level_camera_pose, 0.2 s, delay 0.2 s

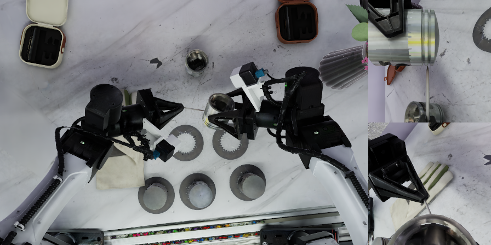R 90 709 63, -90 41 13, 38 62 69, 59. L -1 731 67, 89 39 24, -18 77 -61, 2. Camera 865, 2 100 5, 100 -2 0
R522677266410541513538562569059 L500683267589539524482577439002

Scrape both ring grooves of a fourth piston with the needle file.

R523677266410541513538562569019 L500682267590538523489570430000
